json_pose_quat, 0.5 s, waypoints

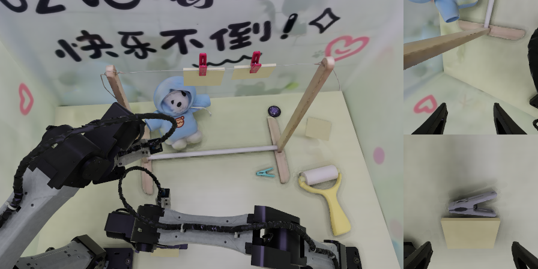R 61 123 41, 0 -1 -100, -3 -100 1, 93. L 221 229 261, 42 20 -89, -87 -19 -45, 57. Camera -11 21 872, 41 0 -91, 0 -100 0
{"right": {"position": [0.061, 0.123, 0.041], "rotation": [0.006, 1.000, -0.015, 0.001], "gripper": 0.093}, "left": {"position": [0.221, 0.229, 0.261], "rotation": [0.213, -0.764, 0.600, -0.106], "gripper": 0.057}}

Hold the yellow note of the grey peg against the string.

{"right": {"position": [0.061, 0.125, 0.014], "rotation": [0.002, 1.000, -0.015, 0.000]}, "left": {"rotation": [0.212, -0.764, 0.600, -0.107]}}
